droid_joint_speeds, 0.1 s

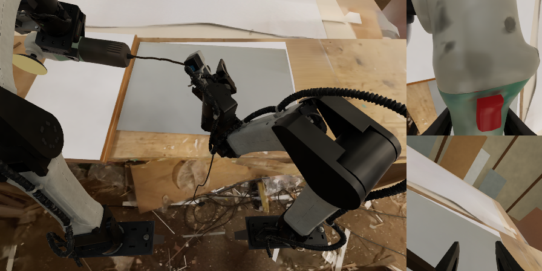R joints 38 103 39 65 43 -35, 417 -52 184, 100 -9 2, -9 -83 56, 42. L joints 7 111 124 -81 -4 -74, 426 295 248, 35 12 -93, 93 -17 33, 56. Camera -11 6 608, 45 -4 -89, -4 -100 2

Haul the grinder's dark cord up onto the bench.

[-0.20, -0.02, 0.00, 0.16, -0.01, -0.52, 0.57, 0.28, 0.20, 0.00, 0.09, 0.06, 0.28, 0.84]
